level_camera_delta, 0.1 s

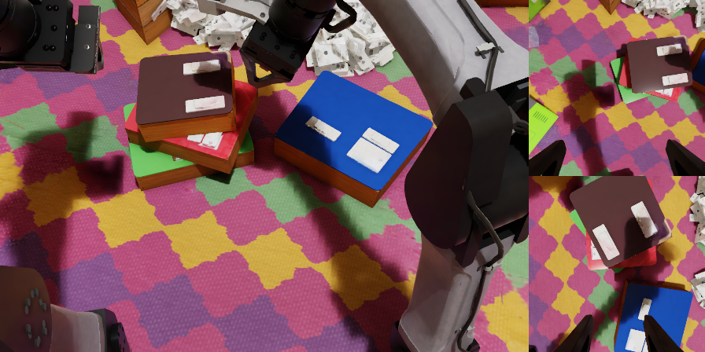R 0 468 466, -34 92 18, 38 -4 92, 48. L -229 398 407, 3 89 46, 100 -1 -5, 92. Camera 710, 0 84 54, 100 0 0

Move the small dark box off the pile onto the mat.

R463504504500479502499
